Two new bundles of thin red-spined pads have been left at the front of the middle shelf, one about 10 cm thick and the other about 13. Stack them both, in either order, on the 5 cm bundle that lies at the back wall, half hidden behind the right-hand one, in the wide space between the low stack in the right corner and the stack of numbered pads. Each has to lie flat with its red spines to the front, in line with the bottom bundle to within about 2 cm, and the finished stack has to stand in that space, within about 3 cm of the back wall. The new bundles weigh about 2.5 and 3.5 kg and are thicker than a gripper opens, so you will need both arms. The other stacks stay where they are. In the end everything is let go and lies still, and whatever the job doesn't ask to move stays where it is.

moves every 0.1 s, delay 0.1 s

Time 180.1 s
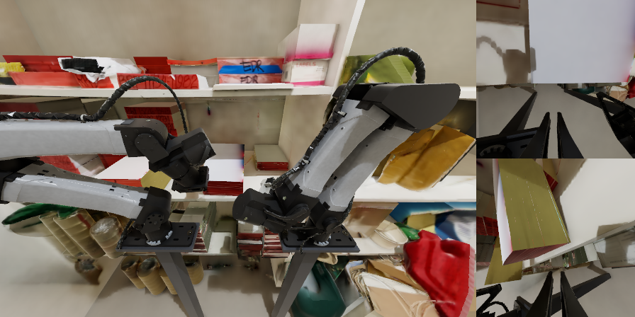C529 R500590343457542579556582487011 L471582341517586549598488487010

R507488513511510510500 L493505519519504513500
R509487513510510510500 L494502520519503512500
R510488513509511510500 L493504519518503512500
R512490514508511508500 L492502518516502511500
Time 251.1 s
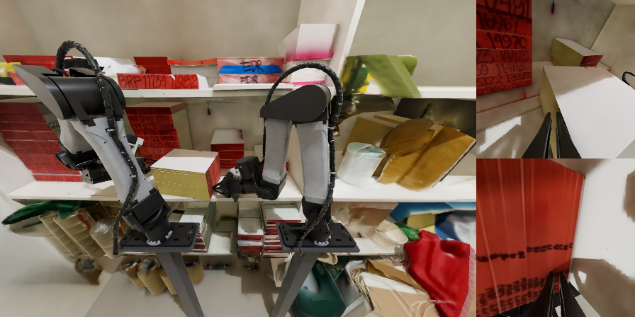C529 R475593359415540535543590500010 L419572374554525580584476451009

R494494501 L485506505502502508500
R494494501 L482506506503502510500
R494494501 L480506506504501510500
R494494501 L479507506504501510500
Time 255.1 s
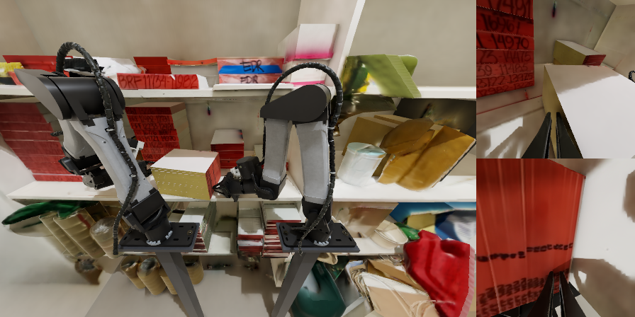C529 R475593359415540535543590500010 L419574374551521584586482452009

R494494501 L501498501
R494494501
R494494501
R494494501
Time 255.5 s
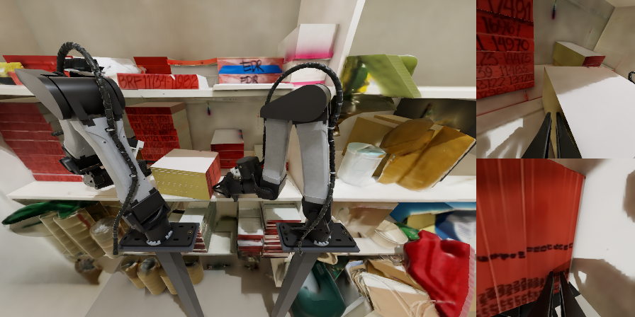C529 R475593359415540535543590501010 L419573375551520584586482452009

R494494501
R494494501
R487481501504497508500 L517497495494502489500
R479467500507494514500 L534494490488504478500
R472453500510491519500 L547491486483506469500
R466438499513490524500 L560487481479508461500
R465436499514489524500 L562485481478508461500
R465433499514489525500 L562482480479507461500
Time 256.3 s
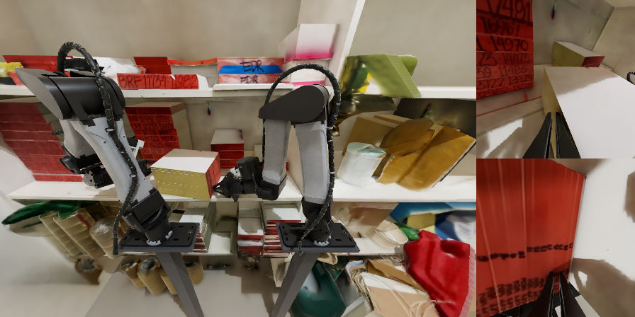C529 R475593359415539535542591501010 L419573375552520583586481452008

R465433499514490525500 L563481480480507463500
R466432499515490525500 L563480480480507464500
R466431500515490525500 L563481480480507465500
R466431500515490525500 L562482480481507465500
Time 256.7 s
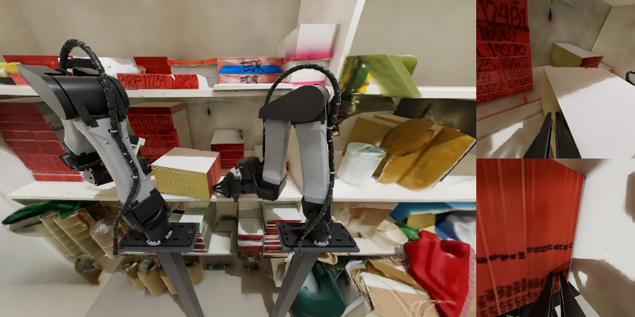C529 R476593359415539535542591501010 L421569375552521583586486450007

R466430500515490525500 L561484480481507465500
R466430500516490526500 L560485479481507466500
R466429500516490526500 L560485479482507467500
R466429501516490526500 L560485479482507468500
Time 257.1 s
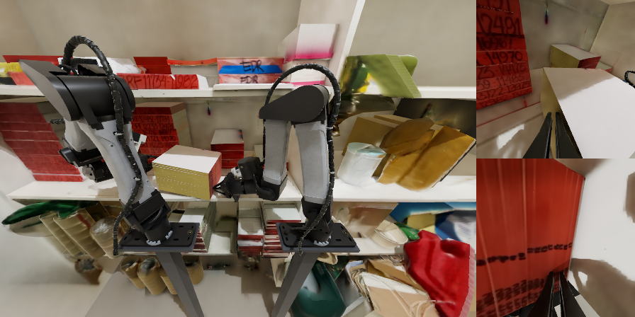C529 R476593359415539535542591502010 L422567375552521583585490449007

R467428501516490526500 L559486479483506469500
R467428501516490526500 L558487480483506469500
R467427501516491526500 L557488480483506470500
R467427502516491526500 L556490480484506471500
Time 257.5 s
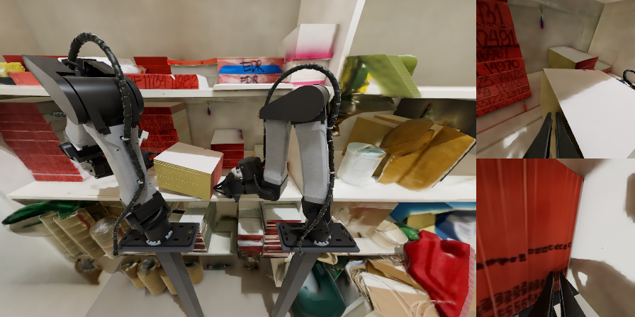C529 R477593359415539535543590502010 L425563374552521583585495448007

R467427502516491526500 L555491480484507472500
R467426502516491526500 L554492481485507473500
R467427502516491526500 L552493481485507474500
R468427502516491525500 L552493481486506475500
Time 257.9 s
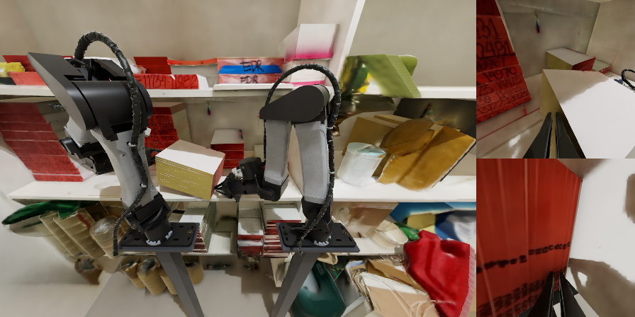C529 R477593359415539535543590502010 L428559374552521583584502446007

R468429503516492525500 L551494481487506476500
R469431503516492524500 L550495481488506477500
R470433503515492524500 L547498482488507479500
R471434504515493523500 L544500482488507481500
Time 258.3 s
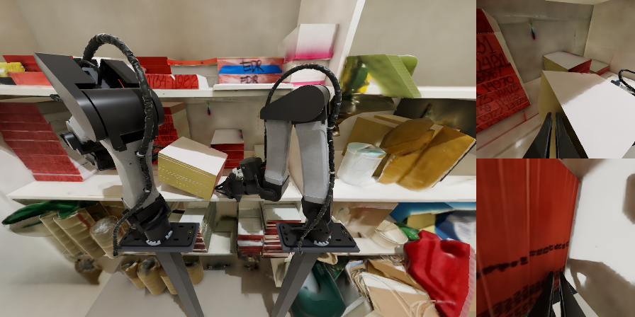C529 R478594359415540535544590502010 L431555373553520583583507445007

R471436504514493522500 L543500482489507483500
R473438504514493522500 L544501482489507484500
R474441504513494521500 L544501482490507485500
R475443504513494520500 L542502482491506486500
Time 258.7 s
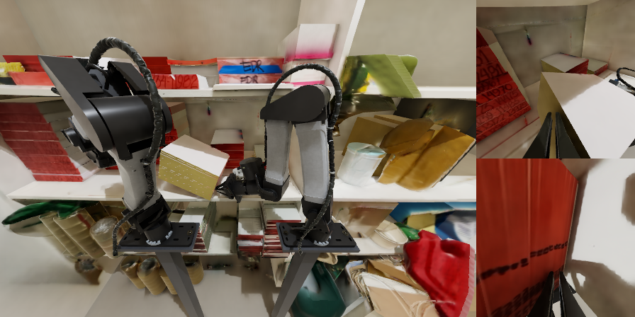C529 R478594359416541535544590502010 L436551372554519582580517443007

R476446504512494519500 L539505483491506487500
R477448504512495518500 L535507484490505489500
R479452504511495517500 L533509485490505491500
R481455504510496515500 L531510485491505493500
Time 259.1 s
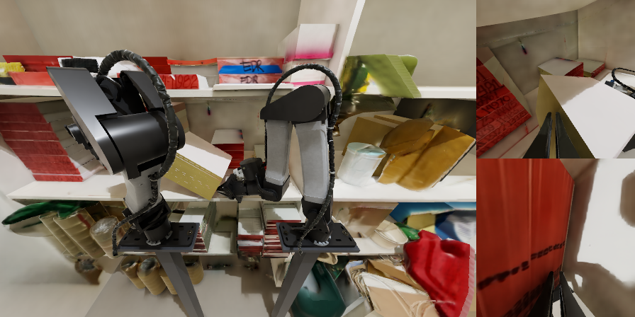C529 R479595359416542535546589502010 L440548371556517581578524442008

R484459504509496514500 L529512486491505496500
R486464504508496512500 L526513487492504497500
R490473501506496509500 L525514488492504499500
R493482499503496506500 L522515489492503500500
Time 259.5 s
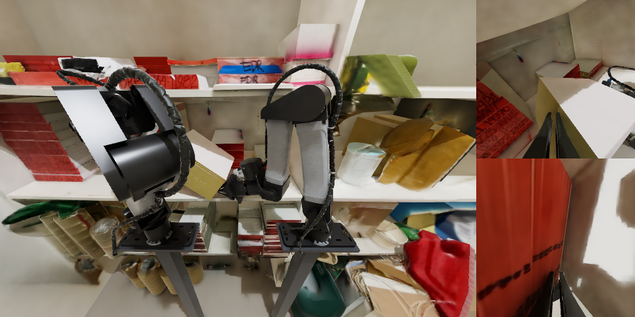C529 R479596359417543535547588503010 L445545369558516580572536441008

R517494504495502499500 L520517490491503501500
R539505509488508493500 L520518490491502501500
R552499517487513494500 L521518490492503501500
R555500518486515494500 L520519490492502502500
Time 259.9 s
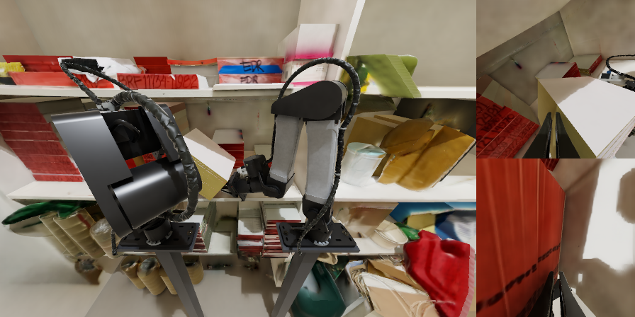C529 R487592364420544540547588496010 L449542368558519579564550441008

R551501512486514496500 L516522492491500502500
R548500509487514498500 L514523493490499501500
R543496506490512500500 L513525494489498501500
R538492506492511502500 L512526495488498501500
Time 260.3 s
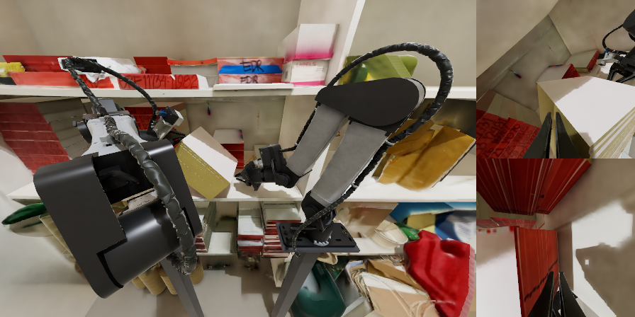C529 R501586372428545552544588485010 L454540366558521579554562443008

R527483503497507505500 L511526496488498500500
R518477500500504507500 L510527497488497500500
R505472496503499508500 L508529498487496499500
R497468494505495508500 L507530499486495499500
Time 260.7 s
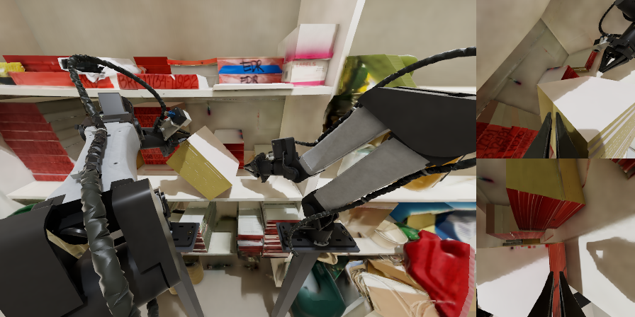C529 R508575376429536560536592488010 L459539365559522577546569445008

R486465492505491508500 L507530501485495498500
R480459492506488508500 L506530503486494498500
R471453491507486509500 L505526505487493497500
R465452487507483508500 L503522508489492497500
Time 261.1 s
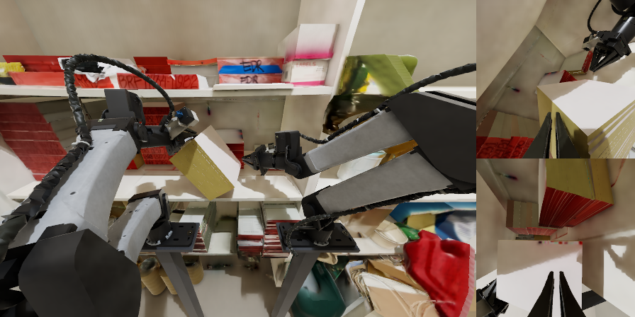C529 R503563375421525556530595499010 L466538364563522574542571444008

R460455483505482508500 L503509511494491496500
R459457483504482507500 L503495514500491496500
R472474487501487504500 L505496514499492494500
R486487493500493502500 L507497514498493493500
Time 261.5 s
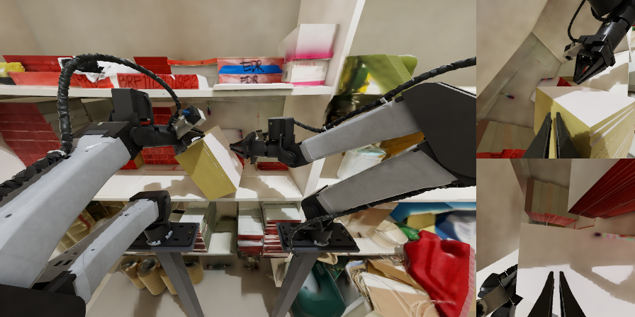C529 R490550371411516543522597511010 L472538363568523570541567438009

R497496496498498501500 L509496512499495494500
R498498497 L512497509500497495500
R498498497 L506499510500496496500
R498498497 L500502511499495497500
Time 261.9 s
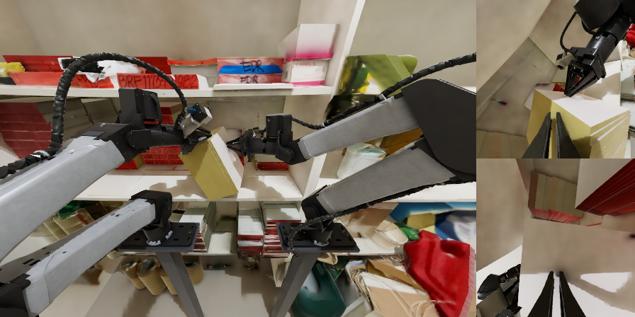C529 R490549371411515542522597511010 L478536362572520567541565436009

R498498497 L495505512498493498500
R498498497 L495505512499494498500
R498498497 L495505512499494499500
R498498497 L494505512499494499500
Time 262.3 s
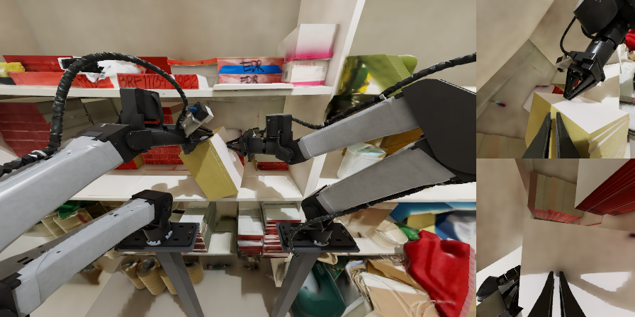C529 R490549371411516542522597509010 L478536362571519567543564436009

R498498497 L494505511499494500500
R498498497 L494505510499494500500
R498498497 L495505509499495500500
R498499497 L496504507499496500500
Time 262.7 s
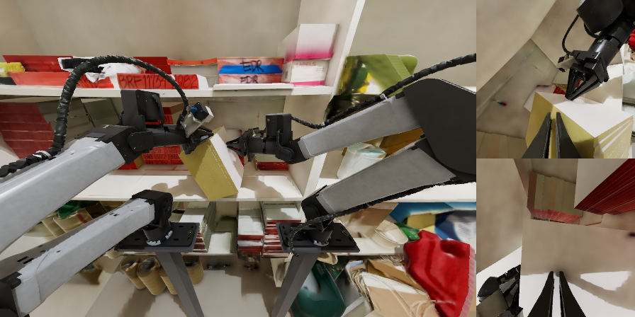C529 R490549371411516542522597509010 L478536364570518569545564438009

R499499497 L497503504
R499499497 L498503502
R499499497 L499503501
R499499498 L499503500
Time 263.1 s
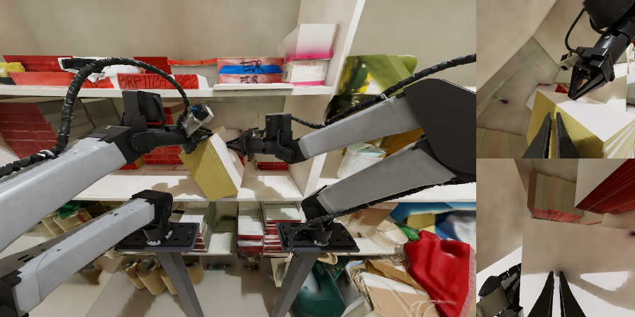C529 R490549370411516542522597509010 L477537365569519570546564438009

L500502500
L500502499
L500502499
L500502499
L500502499
L500502499
L500502499
L500502499
R501504497498499499500 L489500501502496503500
R502509495495499498500 L478498502506492506500
R507511494494500498500 L463497504509486509500
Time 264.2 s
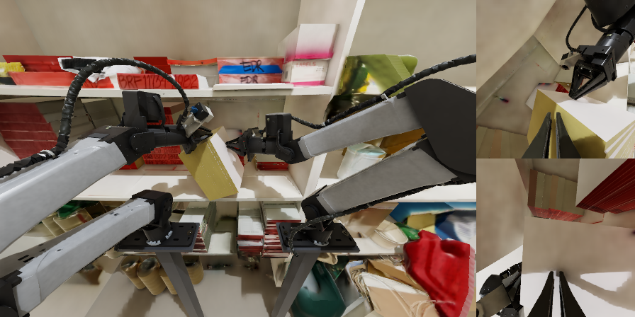C529 R489549369410516540521597509010 L474538366564521574548564440009

R512515495493502497500 L456492504512483512500
R517518496493503496500 L451491507511481509500
R521522498492505496500 L449490511511481507500
R523524499492506496500 L457494512504485495500
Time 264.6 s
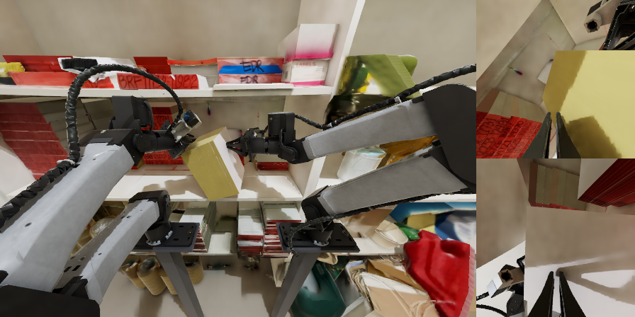C529 R493549366409516538521598507010 L452545370534528590562565456009

R522524499492507496500 L468496513499489484500
R521524498492506496500 L483495513495495473500
R519523498493505496500 L490493513494496466500
R517521497493504497500 L496488513495497463500
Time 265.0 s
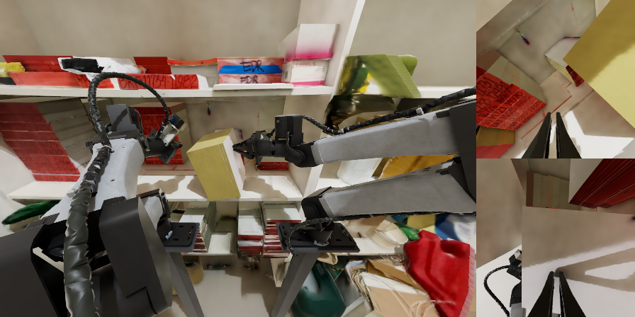C529 R497551366411518542522598504010 L444553373529536589581540457009

R516518497494504498500 L498486514496497462500
R514516496495503499500 L502485515495498461500
R513513496496503499500 L503484515494498461500
R510510496497502500500 L506483515493498461500
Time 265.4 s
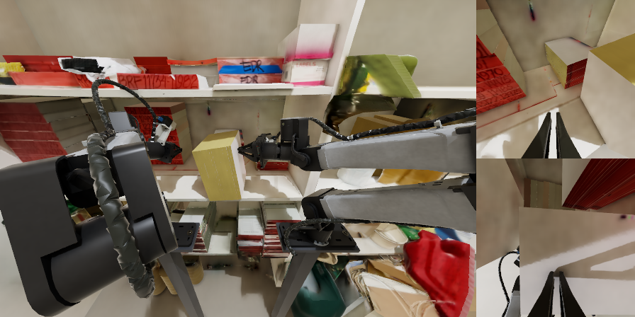C529 R502553365413520545522597501010 L443559376538539584592492462009

R508508496 L507483516492498461500
R505505497499500501500 L509483516491498462500
R504503497 L511484516489499462500
R504506499499501500500 L514484516488500463500
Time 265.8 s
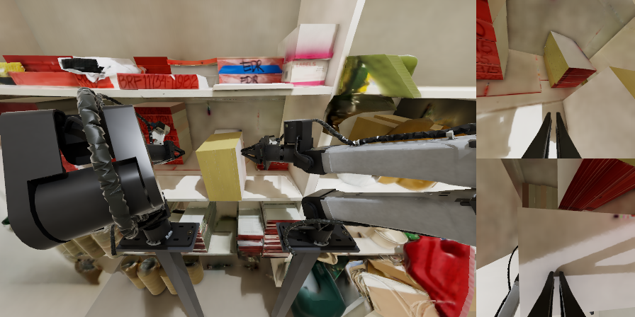C529 R504554365414521547523597499010 L445564378548540578581446478009

R505509501498502499500 L516484517487500464500
R507513504497504498500 L516482517488500467500
R509518506495506497500 L515480517489500470500
R512522508494508496500 L512476517494500477500
